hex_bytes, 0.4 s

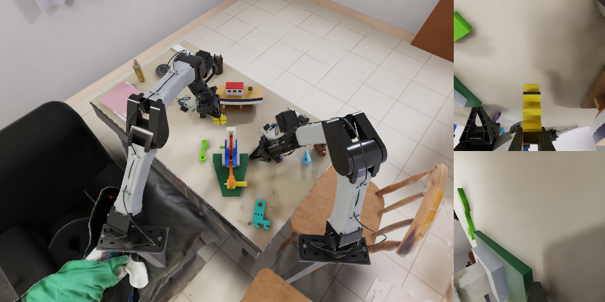R 89 846 498, -74 67 4, 66 74 -7, 0. L -38 764 635, 43 90 -8, 12 3 99, 13. Camera 857, 0 85 53, 100 1 0

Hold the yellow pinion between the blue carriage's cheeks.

800800800800800800FFF63967E56876E93E9FDFFF
